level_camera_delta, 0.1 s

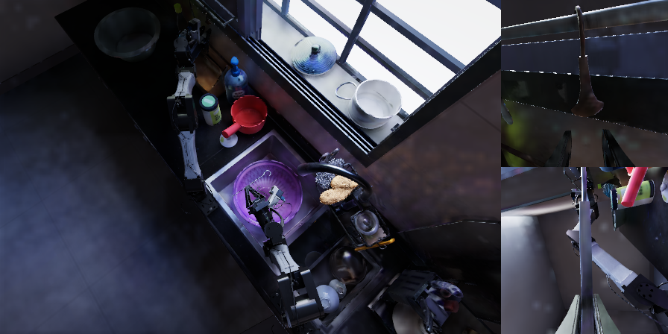R -10 884 227, -50 -15 85, -23 97 4, 14. L -198 817 946, 48 -12 87, 88 4 -48, 30. Camera 1101, 0 94 34, 100 0 0

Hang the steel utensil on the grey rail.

R500500500500500500494 L487453453502505500499
